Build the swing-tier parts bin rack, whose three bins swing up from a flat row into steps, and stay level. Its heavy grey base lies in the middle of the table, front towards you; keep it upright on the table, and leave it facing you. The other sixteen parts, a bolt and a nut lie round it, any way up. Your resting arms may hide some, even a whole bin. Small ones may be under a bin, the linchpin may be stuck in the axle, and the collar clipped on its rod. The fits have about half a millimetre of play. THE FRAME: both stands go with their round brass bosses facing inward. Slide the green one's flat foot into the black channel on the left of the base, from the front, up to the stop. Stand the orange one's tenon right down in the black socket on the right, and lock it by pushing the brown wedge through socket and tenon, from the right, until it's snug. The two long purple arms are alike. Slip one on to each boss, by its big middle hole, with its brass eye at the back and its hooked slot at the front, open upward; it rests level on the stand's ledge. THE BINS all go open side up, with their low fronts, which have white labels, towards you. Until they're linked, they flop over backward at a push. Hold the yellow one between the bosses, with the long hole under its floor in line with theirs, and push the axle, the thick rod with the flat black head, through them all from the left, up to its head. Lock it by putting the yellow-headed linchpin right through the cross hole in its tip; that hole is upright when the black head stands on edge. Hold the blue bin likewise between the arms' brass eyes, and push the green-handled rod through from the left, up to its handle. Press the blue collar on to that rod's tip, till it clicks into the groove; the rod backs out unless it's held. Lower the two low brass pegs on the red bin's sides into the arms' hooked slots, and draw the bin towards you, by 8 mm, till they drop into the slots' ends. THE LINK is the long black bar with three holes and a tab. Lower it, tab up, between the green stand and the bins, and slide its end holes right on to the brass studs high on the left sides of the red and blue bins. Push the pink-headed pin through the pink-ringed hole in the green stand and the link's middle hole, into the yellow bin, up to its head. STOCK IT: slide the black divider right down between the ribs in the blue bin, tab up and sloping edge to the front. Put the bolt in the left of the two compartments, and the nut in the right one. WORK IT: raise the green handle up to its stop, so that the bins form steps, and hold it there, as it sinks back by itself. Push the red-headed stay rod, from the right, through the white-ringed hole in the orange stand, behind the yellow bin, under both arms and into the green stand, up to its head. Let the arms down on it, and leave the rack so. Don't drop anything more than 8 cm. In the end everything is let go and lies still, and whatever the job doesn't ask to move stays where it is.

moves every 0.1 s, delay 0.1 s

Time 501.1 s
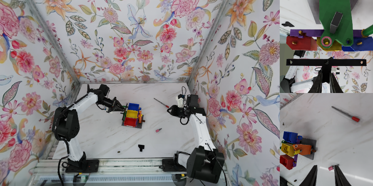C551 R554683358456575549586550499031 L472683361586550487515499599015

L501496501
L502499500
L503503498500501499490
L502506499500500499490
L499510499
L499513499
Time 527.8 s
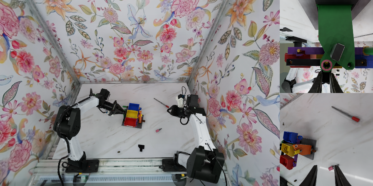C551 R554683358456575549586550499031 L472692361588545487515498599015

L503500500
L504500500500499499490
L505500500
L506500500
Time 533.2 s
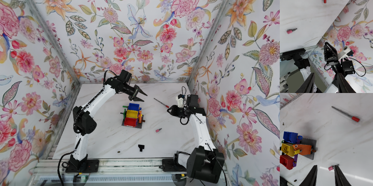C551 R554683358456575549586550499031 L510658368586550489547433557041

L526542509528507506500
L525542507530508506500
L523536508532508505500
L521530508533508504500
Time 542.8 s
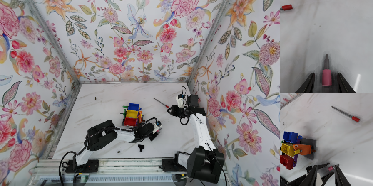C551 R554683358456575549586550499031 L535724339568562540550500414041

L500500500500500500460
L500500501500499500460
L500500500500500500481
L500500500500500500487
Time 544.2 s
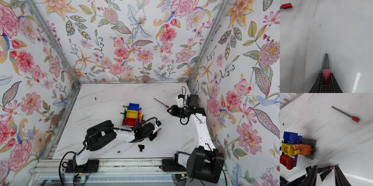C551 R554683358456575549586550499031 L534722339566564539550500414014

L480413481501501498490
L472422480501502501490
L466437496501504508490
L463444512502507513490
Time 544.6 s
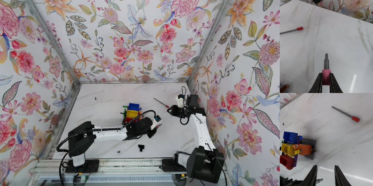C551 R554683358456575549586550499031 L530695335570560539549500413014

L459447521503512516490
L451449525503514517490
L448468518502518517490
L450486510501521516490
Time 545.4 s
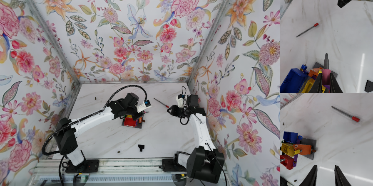C551 R554683358456575549586550499031 L505679353560575528528513405014

L471492497502519502490
L471489494503520499490
L469486494503521497490
L462486497503522496490
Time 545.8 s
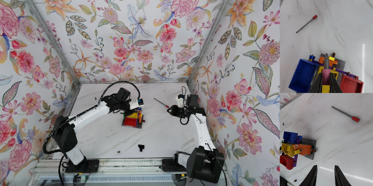C551 R554683358456575549586550499031 L494681358560577520513515402014

L468488496502517497490
L469487491503518495490
L469484488504520493490
L463482489505521491490
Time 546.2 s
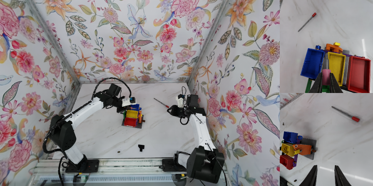C551 R554683358456575549586550499031 L483681362564576514501518402014

L470484489504516492490
L472482486505516490490
L471480483506517488490
L468479483506517486490
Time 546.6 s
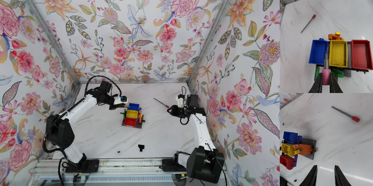C551 R554683358456575549586550499031 L472678366569571511491524403014

L463489486508515485490
L466500485509515484490
L476504483508514485490
L482511485509512485490
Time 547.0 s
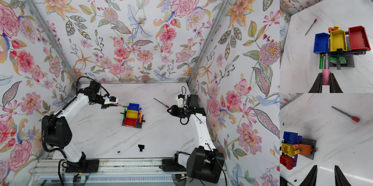C551 R554683358456575549586550499031 L458679367577563511486533407014

L487518486510510485490
L488525486508508486490
L491518489507506488490
L501513492506506490490
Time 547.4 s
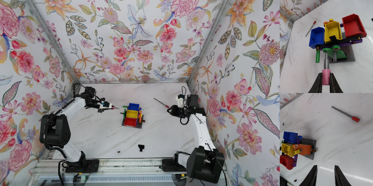C551 R554683358456575549586550499031 L451687366583555511484543411014

L508513491504505491490
L511514489502504492490
L512513488500504493490
L511510490499503493490
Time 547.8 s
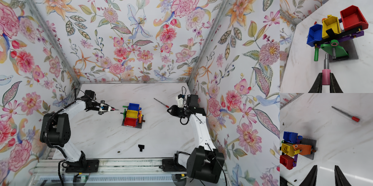C551 R554683358456575549586550499031 L451692367585551513484549415014

L511507489498503493490
L510507487496503494490
L510507487495503494490
L510507486495503494490
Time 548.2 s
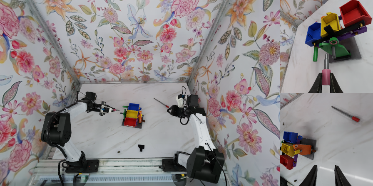C551 R554683358456575549586550499031 L452695367586549515484553417014

L510508485494503494490
L509505484494502495490
L507502485494502495490
L506500485494502495490
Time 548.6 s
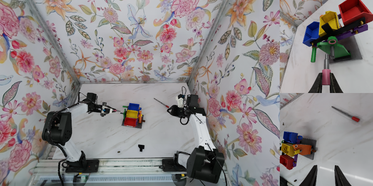C551 R554683358456575549586550499031 L453697367586548515484554417014

L506499486494503496490
L506499485494503496490
L506499485493503496490
L506499485494503496490
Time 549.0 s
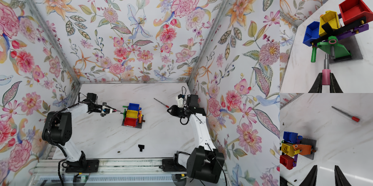C551 R554683358456575549586550499031 L453698368587548515484555418014

L506499485494503496490
L506499485494503496490
L506499485494503496490
L506499485494503496490
L505500486494502496490
L503500489495501497490
L501499493497501498490
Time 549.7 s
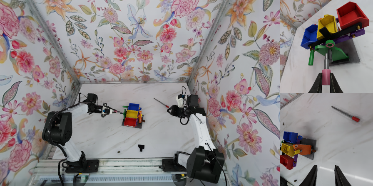C551 R554683358456575549586550499031 L454698366588546512484553417014

L501498497
L501498497
L500498498
L500498498
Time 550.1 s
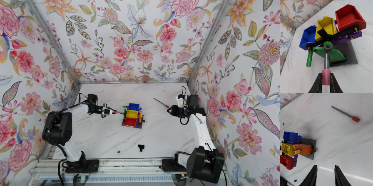C551 R554683358456575549586550499031 L455698364589545511484551416014

L500498499
L500498499
L500498499
L500498499
L500498499
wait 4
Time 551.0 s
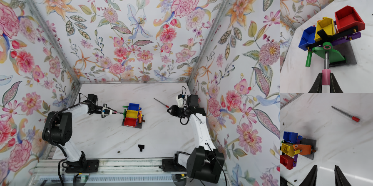C551 R554683358456575549586550499031 L455698364589545510484550415014

hold
L503499500
L506499499501499501490
L508500498
L508500498
L507499500502497502490
L505499502502496502490
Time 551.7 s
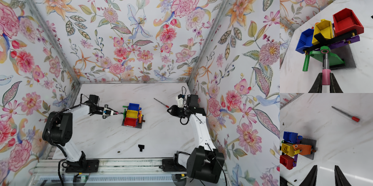C551 R554683358456575549586550499031 L457698362589544509483550415014

L503499503502496503490
L500499505502496503490
L499500504502497503490
L499500503502497503490
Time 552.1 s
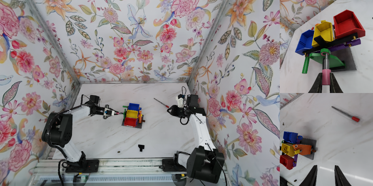C551 R554683358456575549586550499031 L459698362589544509484550415014

L499500503501498503490
L498500503501498503490
L498500503502498503490
L499500504502498503490
L499500504502498503490
L498500504502498503490
L498500504502498503490
L498500504502498503490
L498500504502498503490
L499500504502498503490
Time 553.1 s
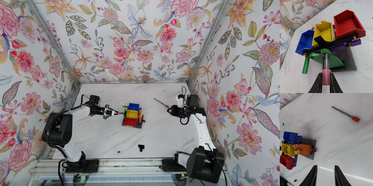C551 R554683358456575549586550499031 L459698362589544510485550415014

L499499504502498502490
L499498503
L500498502
L500499502
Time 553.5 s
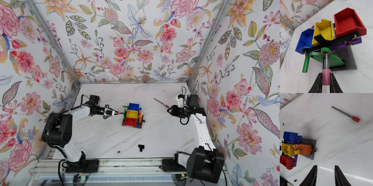C551 R554683358456575549586550499031 L459698362588546511485550415014

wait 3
L503499501
L506499500
L508499499
L508500499
L508500499
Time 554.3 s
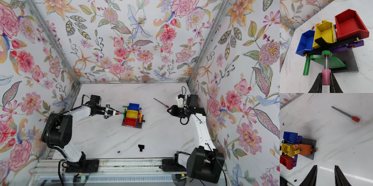C551 R554683358456575549586550499031 L461698362588546511484550415014

L507500500501499501490
L504500500
hold
hold
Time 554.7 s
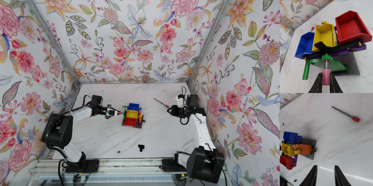C551 R554683358456575549586550499031 L463698362588547511484551415014

hold
L501501500
L502501500
L503501500
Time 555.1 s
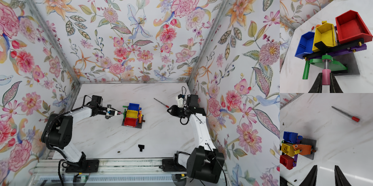C551 R554683358456575549586550499031 L463698362588547512485551415014

L504500500
L504501500
L505500500
L506500500
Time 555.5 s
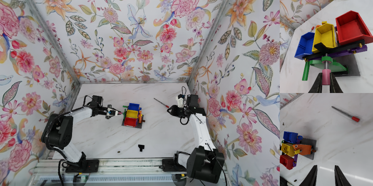C551 R554683358456575549586550499031 L464698362588547512485550415014

L507500500
L506500500
L506500500
L506500500
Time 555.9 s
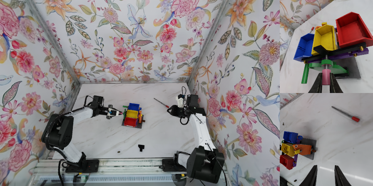C551 R554683358456575549586550499031 L465698362588547512485550415014

L506500500
L506500500
L507500499
L505500500
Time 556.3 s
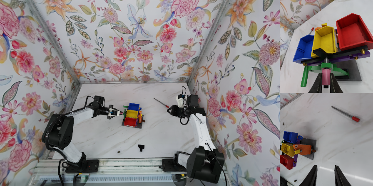C551 R554683358456575549586550499031 L467698362588547512485550415014

L503500500
L503500500
L503500500
L503500500
L503500500
L503500500
L503500500
L503500500
L500500500
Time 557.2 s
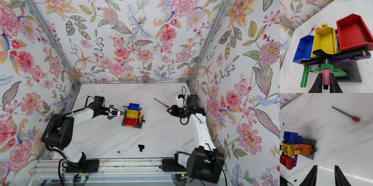C551 R554683358456575549586550499031 L467698361587547512485550415014

L497499500500500500490
L498499500500500500522
L498499500500500500522
L498499500500500500518
L497499500
L497500500
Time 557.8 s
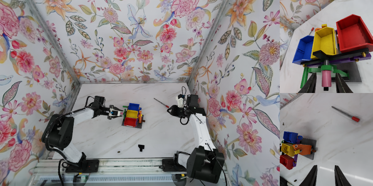C551 R554683358456575549586550499031 L467698361587547512485550415035

L497500500
L497500500
L497500500
L493498501
L489496502
L484492501
L479486501
L481475503497499500500
L486466503495500499500
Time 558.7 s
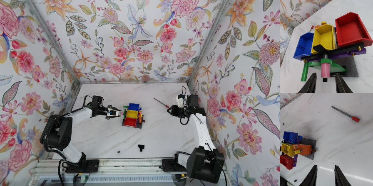C551 R554683358456575549586550499031 L463697361586549513485549414035

L506463506487500501500
L522466508479499502500
L533474508474497504509
L536488505469494506509
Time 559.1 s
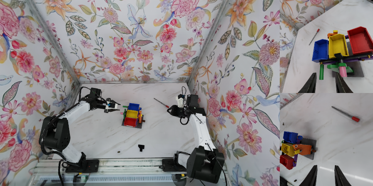C551 R554683358456575549586550499031 L466681366586549512486546413036

L524503502471493507505
L522503503471491508500
L525499504472490509500
L522498505477491508500
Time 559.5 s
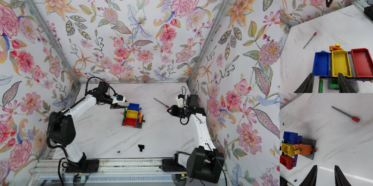C551 R554683358456575549586550499031 L476677367585553503486528405043

L526497500476491509500
L527498498474490510500
L523501500477490510500
L526501495477490511500
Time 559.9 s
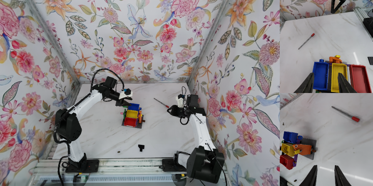C551 R554683358456575549586550499031 L485671368582558499492509401043

L527501492476488512500
L523502494479489511500
L525503489479489511500
L525505486477487513500
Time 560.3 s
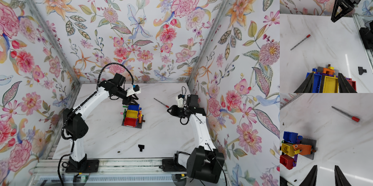C551 R554683358456575549586550499031 L498665365577563493499491400043

L521506490480488512500
L521514484480487514500
L519523479479485517500
L516534477481483520500
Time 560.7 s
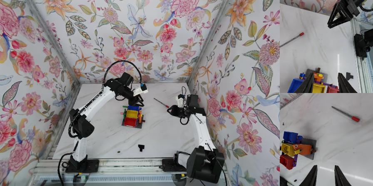C551 R554683358456575549586550499031 L506663359573568490509475403043

L515542476483482522500
L507538485487485518500
L503542487489483519500
L503544486491482520500
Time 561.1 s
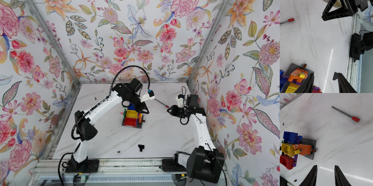C551 R554683358456575549586550499031 L513668349564576487522466409043

L501539490493484517500
L503535486496484516500
L503535484497483516500
L501528489499484514500
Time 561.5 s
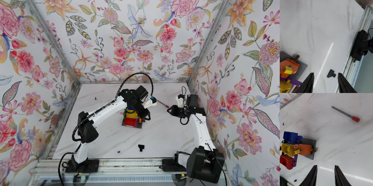C551 R554683358456575549586550499031 L514680342551585488542463417043

L501524485501483514500
L500524484503481514500
L497521488503483512500
L495520485504482512500
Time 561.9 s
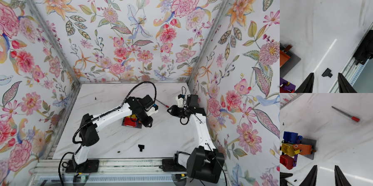C551 R554683358456575549586550499031 L516690333538592492558469424043

L495518484506479511500
L494513490506482509500
L493515487509481509500
L492517485511479510500
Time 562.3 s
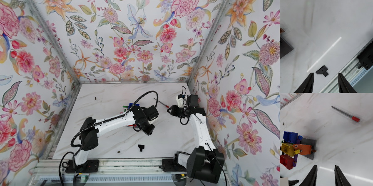C551 R554683358456575549586550499031 L515696326529596497570477432043

L491513491510482508500
L491513488512481507500
L488514487514478506500
L483516484517475506500
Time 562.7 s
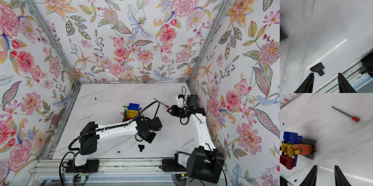C551 R554683358456575549586550499031 L515703317519598508581489442043

L483515481520474505500
L483512483522475501500
L482509487524474498500
L481504492525475495500
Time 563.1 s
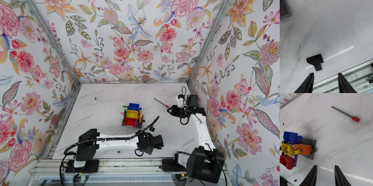C551 R554683358456575549586550499031 L511709307511597523590500456043

L484500496524477492500
L487497501521482492500
L490499506518485493500
L492500508515488494500
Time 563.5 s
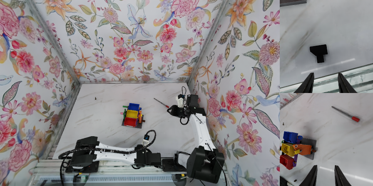C551 R554683358456575549586550499031 L506713299509590543597503474043

L492502508513491495500
L492503508511493497500
L493502507510495498500
L495501507510495498500
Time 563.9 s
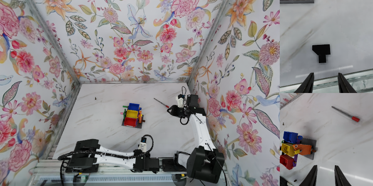C551 R554683358456575549586550499031 L505715298510586550598500482043

L493503506510495498500
L492503506510496499500
L493502507509497501500
L494500509507497501500
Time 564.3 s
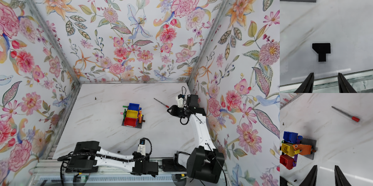C551 R554683358456575549586550499031 L504717297511584554599497485043

L495499510507498502500
L494499510506498503500
L493499510506499503500
L493500509506499504500
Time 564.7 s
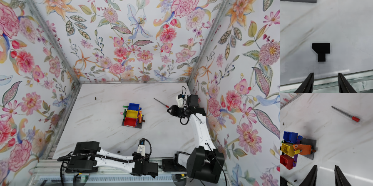C551 R554683358456575549586550499031 L504717297512583555599495486043

L493500509506499504500
L493499509506499504500
L493499509506499504500
L493499509506499504500
L493499509506499504500
L493499509506499504500
L493500508505499504500
L494501506504500504500
L496502504502500503500
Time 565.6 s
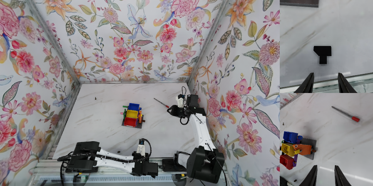C551 R554683358456575549586550499031 L504716298511581558599496486043

L497503502
L498504501
L498504501
L498504501
L498504501
L498504500
L498504500
L498504500
L498504500
L498504500
L498510505
L497515509500499502500
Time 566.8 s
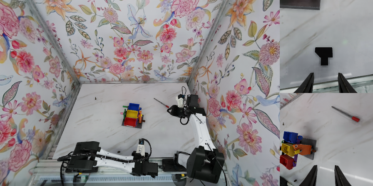C551 R554683358456575549586550499031 L503716299510580559599497487043

L498518511
L501513510
L504510509
L506508507
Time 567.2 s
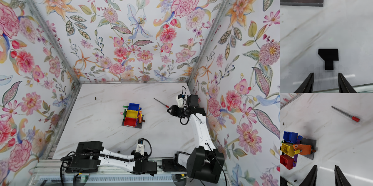C551 R554683358456575549586550499031 L501720301507580559599500487043

L505510507
L504511507
L504510507
L504510507
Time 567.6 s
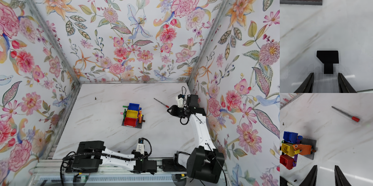C551 R554683358456575549586550499031 L502723302508580559599500487043

L504508507
L504506505
L504503504
L504502503
